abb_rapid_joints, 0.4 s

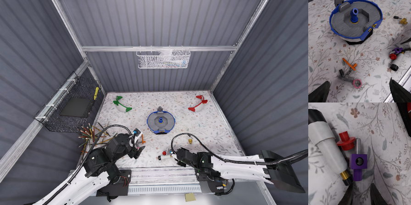R joints 72 63 19 -14 17 -4, 118 -90 16, 43 40 -81, 88 -38 28, 26. L joints -47 33 38 -48 -2 -3, 153 153 171, 53 -50 -68, -68 -73 0, 89. Camera -59 56 792, 64 -1 -77, -2 -100 -1
T_ROB_R: MoveAbsJ [71.6,63.2,18.6,-14.0,16.9,-4.3], vmax, fine, tool0;
T_ROB_R: g_MoveTo 25.8;
T_ROB_L: MoveAbsJ [-46.9,33.5,38.2,-47.9,-2.1,-2.7], vmax, fine, tool0;
T_ROB_L: g_MoveTo 89.3;

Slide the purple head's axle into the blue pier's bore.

T_ROB_R: MoveAbsJ [72.9,68.1,21.2,-11.8,17.5,-2.7], vmax, fine, tool0;
T_ROB_R: g_MoveTo 25.1;
T_ROB_L: MoveAbsJ [-46.7,32.0,37.9,-46.0,-1.6,-2.0], vmax, fine, tool0;
T_ROB_L: g_MoveTo 89.8;
